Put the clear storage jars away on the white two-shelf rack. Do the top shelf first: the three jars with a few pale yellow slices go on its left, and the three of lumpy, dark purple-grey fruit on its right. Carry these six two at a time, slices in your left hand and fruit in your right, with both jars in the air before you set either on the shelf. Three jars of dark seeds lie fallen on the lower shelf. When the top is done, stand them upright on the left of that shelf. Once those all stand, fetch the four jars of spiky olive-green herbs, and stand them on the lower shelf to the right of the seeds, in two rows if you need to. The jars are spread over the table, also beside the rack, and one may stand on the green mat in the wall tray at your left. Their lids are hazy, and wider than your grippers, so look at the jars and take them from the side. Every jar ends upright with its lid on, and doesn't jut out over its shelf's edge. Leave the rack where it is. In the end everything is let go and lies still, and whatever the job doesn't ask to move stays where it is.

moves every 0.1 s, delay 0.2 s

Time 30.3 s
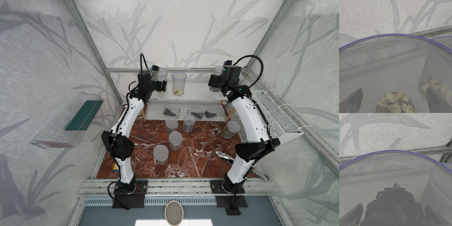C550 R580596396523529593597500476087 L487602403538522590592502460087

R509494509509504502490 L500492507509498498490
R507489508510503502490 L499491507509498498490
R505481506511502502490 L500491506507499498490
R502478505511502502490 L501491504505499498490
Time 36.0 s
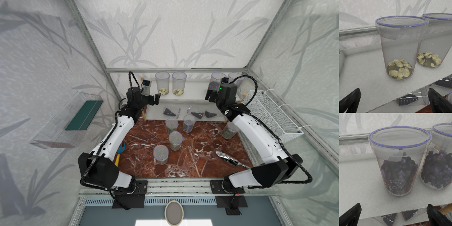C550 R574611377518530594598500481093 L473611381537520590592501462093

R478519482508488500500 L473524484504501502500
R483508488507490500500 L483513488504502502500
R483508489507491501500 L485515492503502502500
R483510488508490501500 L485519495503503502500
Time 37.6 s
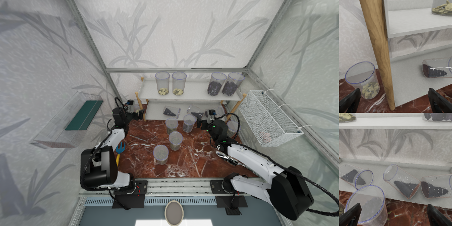C550 R560652356486525596599501515093 L440647379531524592594503467093

R480529482507488500500 L476526510502502503500
R482522486505490500500 L482522507501502502500
R484516488506490500500 L483521507501502502500
R485511489508490501500 L482521508502503502500
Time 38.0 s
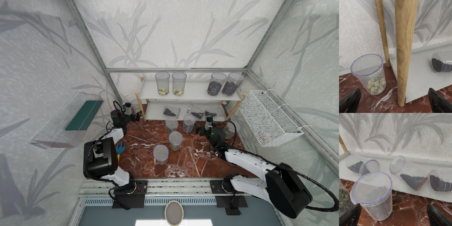C550 R557661352479523595598500521093 L433655382531524592595504468093

R485518486507489501500 L477529510501502502500
R486516488505490500500 L481524508
R487511490506491501500 L483523508
R487507491507491501500 L483521511501502502500
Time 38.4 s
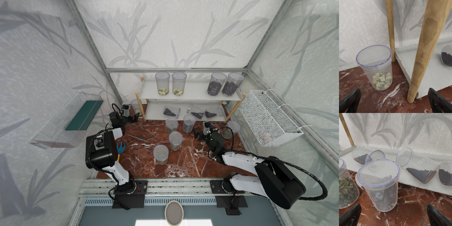C550 R555670348472522594596500528093 L426664384530526592595503468093

R488515489505490500500 L478527514
R489511490504492499500 L483525510
R489507496505492500500 L489524511498500500500
R489504501505493500500 L494519513498500500500
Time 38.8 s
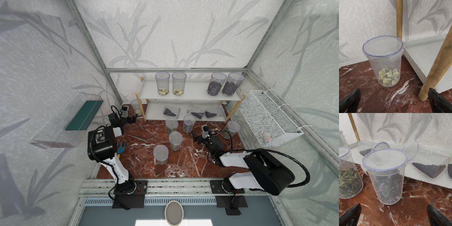C550 R553676345467521592594500534093 L420671388529526592595503469093

R489508502503494500500 L495517515498500500500
R491506502503495500500 L495519513497500499500
R492502503504495500500 L496520509496499499500
R494499503504496500500 L498516506497499499500
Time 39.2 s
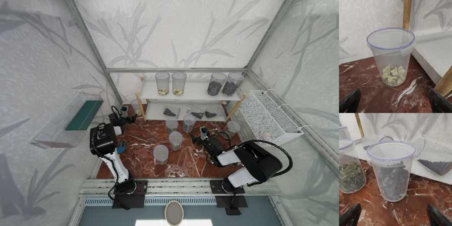C550 R551681345462521590592500539093 L417677393529527592595503470093

R493497505503497500500 L500512506
R494495508503498500500 L501509507
R494497511 L501506508
R494500511 L503507508
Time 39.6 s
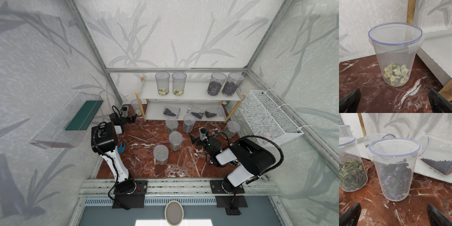C550 R549682346460520590591500541093 L415679395528528592596502471093

R494501510501499499500 L505509508
R495500509 L506511507497500499500
R497499507 L505513504496500499500
R497501504 L505513501496500498500
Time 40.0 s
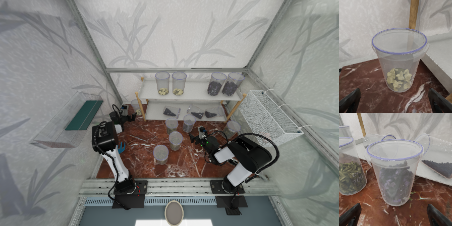C550 R548682348460519590591500541093 L415677398527526593596504471093

R498501503 L503512500496500498500
R498500503 L503512500496500498500
R498500502 L503512500496501498500
R498501502 L504512500496501498500
R499501502 L504510499496501498500
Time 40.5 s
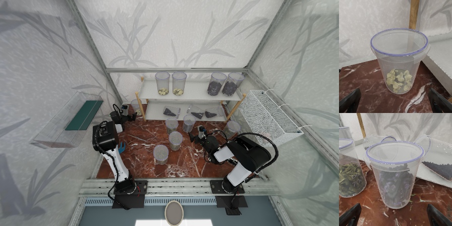C550 R548682349460519590591500541093 L415678399527526593596504471093

L504507498497500499500
L502504499
L501502499
hold
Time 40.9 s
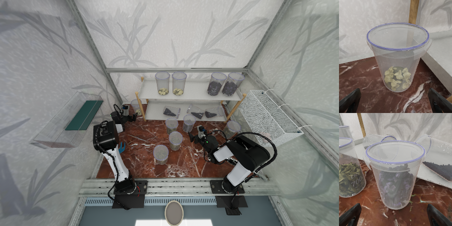C550 R547682350460519590591499541093 L416680399528529592596502471093

hold
hold
R495501512 L505502511
R490502525 L510504524
R486503533 L514505534
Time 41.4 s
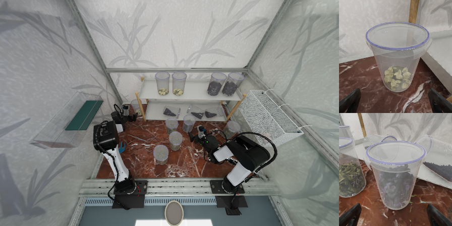C550 R547682350459519589591499542093 L416681399527529592596502471093

R486505530 L513504534
R490508521497500498500 L508503526
R492511515496500498500 L503502521
R493511513496500498500 L501501518
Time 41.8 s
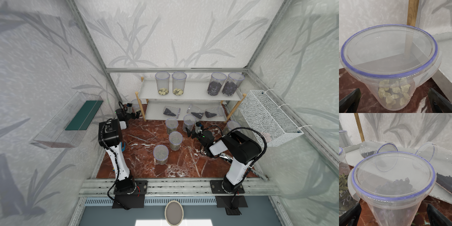C550 R543681361459515590591499541093 L422682409529529591595502469093

R494512511496500498500 L502501516
R495511509496500498500 L503501514
R496509506496500498500 L502501510
R497508505497500499500 L502500509
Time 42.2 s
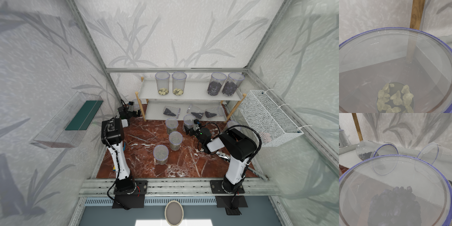C550 R540682366459516590591499541093 L423683414528529592596502470093

R497509505497500499500 L501500509
R496510506497500499500 L502499511
R496508507497500499500 L503499511
R497506504 L502499508
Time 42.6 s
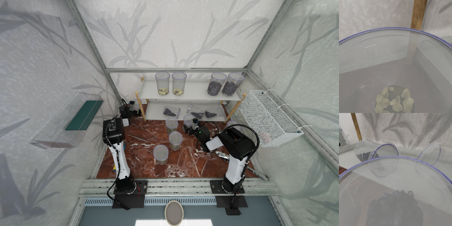C550 R539683368459517590591499541093 L424684417527530591596502471093

R498506501497500499500 L501498505
R499507499497500499500 L500498503
R499508499497500499500 L500498503
R499507499497500499500 L500497503
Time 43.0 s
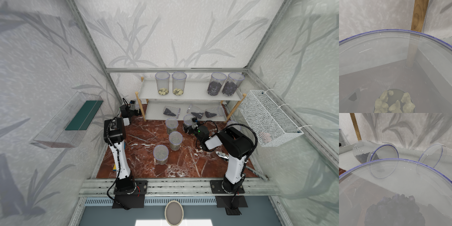C550 R539683370459517590591499541093 L424684418527530591596502471093

R499506499 L500497503
R500505499 L500498503
R500503499 L500499502
hold
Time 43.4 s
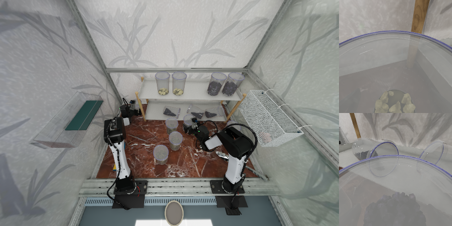C550 R539684369460519590591499541093 L424684418527530592596502471093

hold
hold
hold
hold
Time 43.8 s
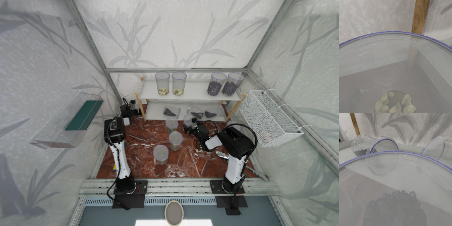C550 R539685369460520589591499541093 L424684419527530592596502471093

R500499500501500500460 L500499500501501500460
R500499500501500500460 L500499500501501500460
R500499500501500500460 L500499500501501500460
R500499500500500500460 L500499500501501500460
R500499500500500500460 L500499500501501500460
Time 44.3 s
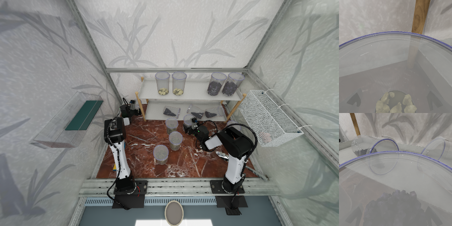C550 R539685369459520589591499542087 L424684419527530592596502471088

R501477500503502502490 L500474499503502501490
R502455500506503504490 L500449499506503502490
R507445492503506503490 L495432500504503501490
R509435485503509503490 L491415500503502501490
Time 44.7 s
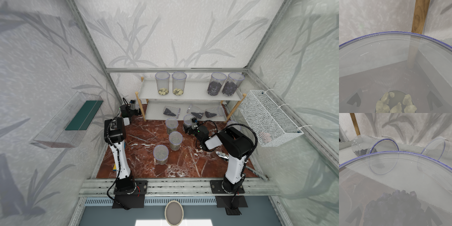C550 R539685369460521589591499541087 L425684419528530591596502471088

R506446486504508504490 L492418501505502502490
R504444484504508504490 L487410498507499503490
R504443481503508504490 L485412494505497502490
R506432475502509504490 L487410490503496502490
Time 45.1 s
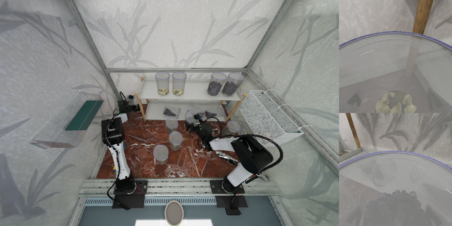C550 R540669366465519592593498536087 L424670421530530591595500469088

R505438482505507505490 L490424490504496502490
R506435483505508505490 L491418486504496502490
R508436488504509504490 L492417482504496502490
R506447490503507504490 L492432484503496502490
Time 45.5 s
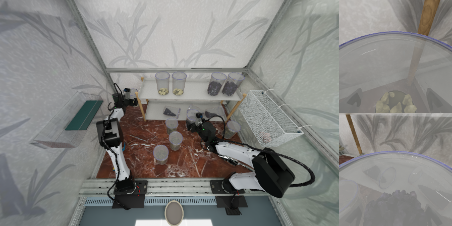C550 R541655359469520593595499531087 L422653421528530591595501470088

R507433491506508506490 L492423479504496502490
R509426493506509506490 L494416474504497502490
R507439494505507506490 L494429477504497502490
R508429494507507506490 L495421471505498502490
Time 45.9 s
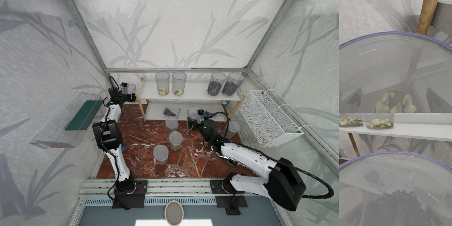C550 R542644356475522594596498526087 L421640418527531591596500471088

R509432497505509505490 L496419465504497502490
R507445498504507504490 L496433470504498502490
R506441500504508504490 L496427465505497502490
R509439502503509504490 L500425460504497502490
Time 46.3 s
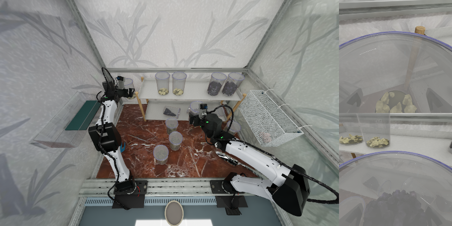C550 R542630355480521596598498521087 L420625414526531592596500473088

R507449501503508504490 L501438465504497502490
R509439502505508505490 L504431460504497502490
R511438506505509505490 L509428455505497502490
R508449506504508504490 L507439463505497502490
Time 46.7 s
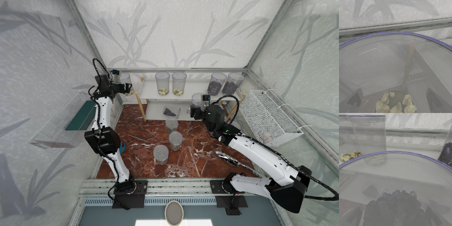C550 R543616357486521597599498515087 L421611408525530592596501474088

R510442509506509505490 L511436457506497502490
R512449513505509505490 L521445459505498501490
R511448520505509505490 L530450461505498501490
R511452520506509505490 L534455464505499501490
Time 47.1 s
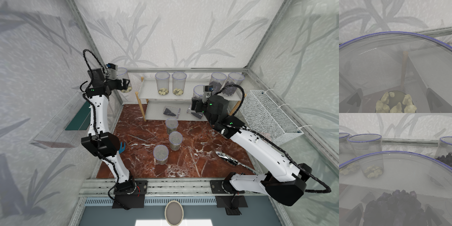C550 R543603361492521597600498509087 L423597400523529593597502475088

R515459522505510505490 L540460474507502501490
R515463525505510504490 L539466483507502501490
R515465527506510505490 L538471490508503500490
R515466529508510506490 L539476495508505500490
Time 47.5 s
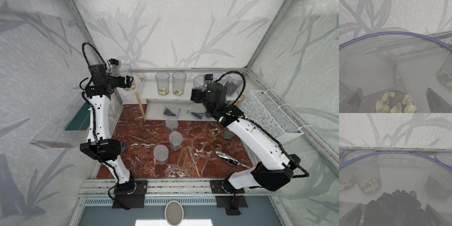C550 R543595369497520598600498504087 L434590395526527593596503472088

R516466529509510507490 L539479498509507500490
R516463529511510508490 L539481502509509500490
R515464521511508507490 L530484503508507500490
R516475521510508507490 L525497510507507501490
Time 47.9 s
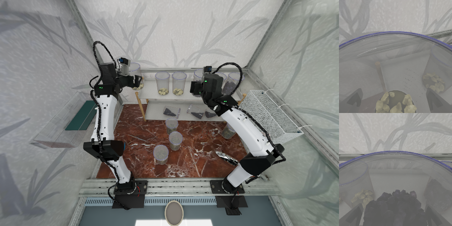C550 R545591380504519598600499496087 L448588395534526591593503464088

R517485524509509506490 L521506516506507501490
R518492531510510506490 L522511520506508502490
R515487523510508506490 L517509515505506501490
R514490518510507506490 L512515513504505502490
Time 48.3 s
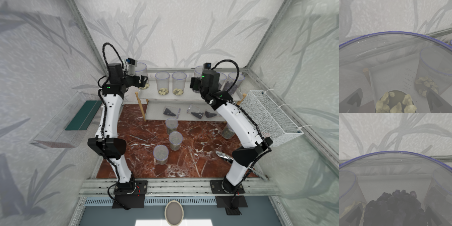C550 R547593390510518598600499490087 L457591399541524588591503458088

R515489514510506506490 L507516510503503502490
R516488513511506507490 L505512509504503503490
R516495513510506506490 L504511509504502502490
R513501512508504505490 L504511508504501502490
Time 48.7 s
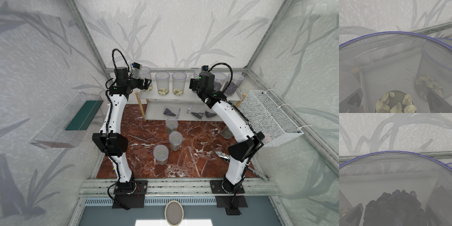C550 R550600397515519597599499485087 L460600404544527586589502454088

R508501510508503504490 L505509505504500502490
R506497509509502505490 L506506504505500502490
R505486506510502505490 L504499503506500502490
R503484504509501504490 L501496502505499501490
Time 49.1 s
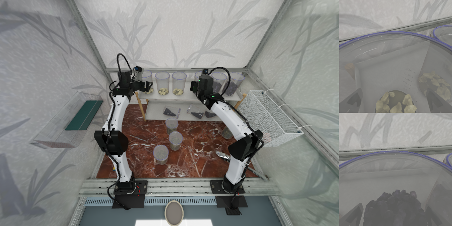C550 R553607400517521596598498483087 L461607406545529585588501453088

R502483503507501504490 L498494501504499501490
R502484502507501503490 L498494500503499501490
R501487502505500503490 L498496500
R501489502504500502490 L498497500501499501490
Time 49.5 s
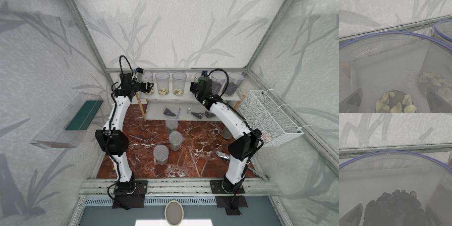C550 R553610402518521596598498482087 L462608407545529585588501453088

R500492502503500502490 L498497500
R500495503502500501490 L498497499
R499497503501499501490 L497498500500498501490
R499498503 L498498500
R499498503 L498498500
R500498503 L498498499
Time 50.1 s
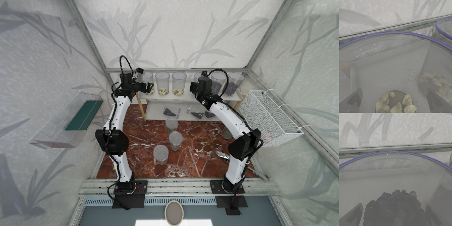C550 R553610402518520596598498482087 L462609407545529585588501453088

R500498503 L498498499
R500498503 L498498499
R500498503 L498498499
R500498503 L498498498
R500498502 L498498498
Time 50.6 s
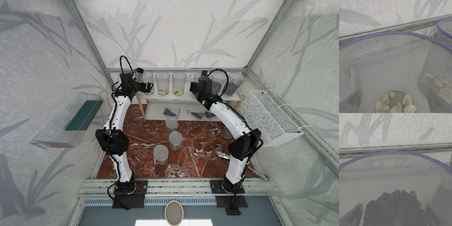C550 R553610402517520596598498483087 L462609408544529585589501453088

R500498501 L499498498
L499498498
R500498500 L499498498
R500498499 L500498498
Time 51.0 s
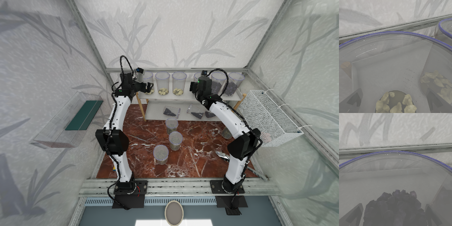C550 R552610403517520597599499483087 L462609408544529585589502454088

R501498499 L499498498
L499498498
L500498498
L500499498
R501498499 L499498498
L500499498
L500499498
L500499498
L500499498
L500499499
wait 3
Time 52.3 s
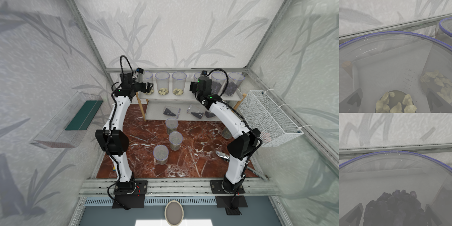C550 R552610403517520597599499483087 L461609407543530585589502454088

R500499499500501500514 L500499500501501500514
R500499499500501500507 L500499500500501500506
R500499499500500500507 L501499500500501500506
hold
L501498500
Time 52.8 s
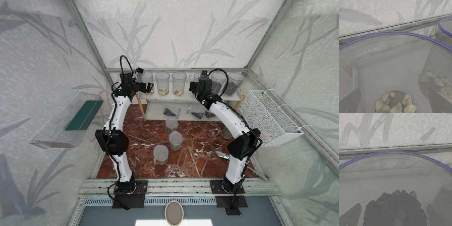C550 R552610403517520597599499483092 L461609407543530585589502454092

hold
R500497490500501500500 L497496490502502500500
R500495481501502501500 L493492480503503500500
R500497470500503500500 L488494468501503500500
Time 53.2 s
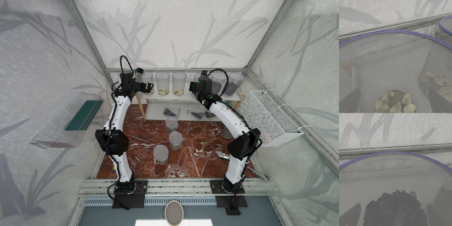C550 R552610403517520597599499483092 L462609407544530585589501454093

R499500462499503500500 L482494463500502499500
R499501463498504499500 L483497465499502499500
R497503461498503502500 L481502468496497496500
R494508458498502504500 L479508472493493493500
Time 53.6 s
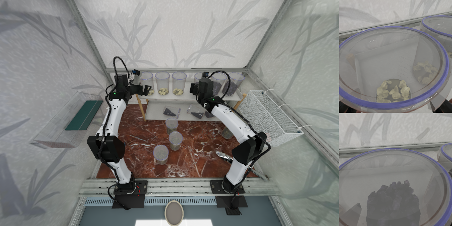C550 R553608395518520596598499482093 L458607397545530584588501452093

R493513463497501504500 L481512479491492492500
R495516471498501510500 L490510479490491488500
R498520478498501516500 L499510478490490484500
R504534481497503520500 L505517476487489480500
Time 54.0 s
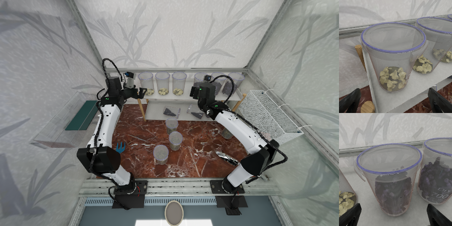C550 R551606382517519597598506481093 L452604386543530585590494457093

R506540481496503522500 L506517479487488479500
R507545483496503523500 L510522486487488478500
R508546484496504524500 L510529492486488478500
R509547486496504524500 L510537498485488477500
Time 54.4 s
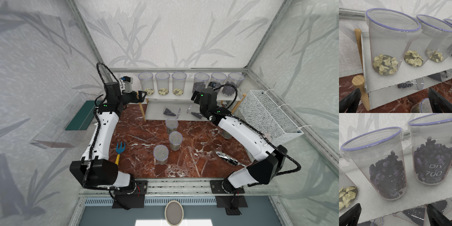C550 R553614377517524595595522477093 L454607377541533585591476466093

R511549488495504524500 L510540501485487477500
R512548492495504522500 L510543505485487479500
R510546493495504521500 L511543508486488480500
R506538495496503517500 L507533510489489484500
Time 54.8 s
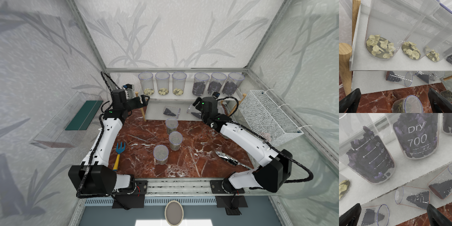C550 R556626372516532594586542471093 L458618373540538583586453480093

R505541498495503516500 L507533510490489485500
R506544500494503515500 L509535511489489485500
R506544501493503513500 L509537510489491486500
R508549501492504514500 L511543511487490484500
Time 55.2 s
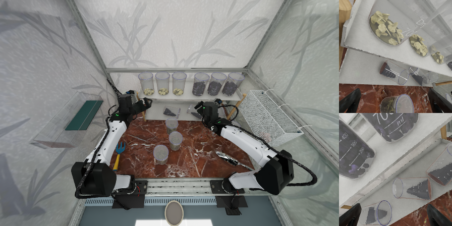C550 R560638371514538592574557465093 L462628373539542582578437495093

R509553502491505517500 L513548513486488483500
R510560503490505518500 L517555514484487481500
R511563504489505519500 L519557515484487480500
R505549502492503514500 L511543514488489485500
